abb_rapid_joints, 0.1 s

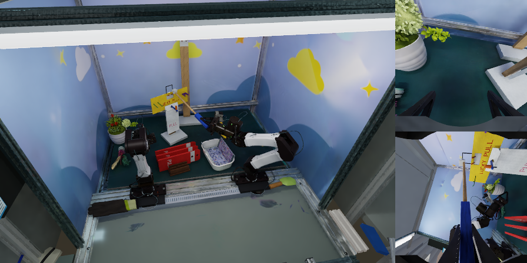R joints 46 50 25 37 -11 86, 200 -38 327, 52 82 22, 22 12 -97, 18. L joints 2 82 24 30 -1 -7, 376 317 94, 89 4 -46, 11 -99 11, 93. Camera -795 143 1051, 77 -12 -62, -15 -99 0
T_ROB_R: MoveAbsJ [46.5,49.6,25.0,37.5,-11.0,86.1], vmax, fine, tool0;
T_ROB_R: g_MoveTo 17.9;
T_ROB_L: MoveAbsJ [1.7,81.7,23.7,29.7,-0.9,-7.5], vmax, fine, tool0;
T_ROB_L: g_MoveTo 93.0;

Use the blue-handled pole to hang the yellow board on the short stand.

T_ROB_R: MoveAbsJ [47.5,46.5,23.9,35.5,-9.9,85.8], vmax, fine, tool0;
T_ROB_R: g_MoveTo 0.0;
T_ROB_L: MoveAbsJ [2.1,80.7,23.8,29.1,2.3,-6.0], vmax, fine, tool0;
T_ROB_L: g_MoveTo 83.4;
